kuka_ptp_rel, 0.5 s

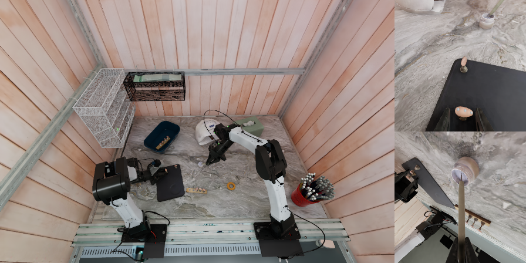R joints 28 128 104 -70 -46 34, 311 -2 91, -39 61 -69, -27 -79 -55, 7. L joints 18 103 33 0 62 69, 301 246 18, 42 -79 -45, -89 -46 0, 29. Camera -113 62 871, 64 -1 -77, -2 -100 0

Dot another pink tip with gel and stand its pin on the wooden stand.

R: PTP_REL {A1 0.04, A2 -0.29, A3 2.02, A4 -2.36, A5 0.08, A6 -0.04}
R: GRIP(0.0)
L: PTP_REL {A1 0.00, A2 0.00, A3 -0.10, A4 0.10, A5 0.01, A6 0.00}
L: GRIP(0.0)
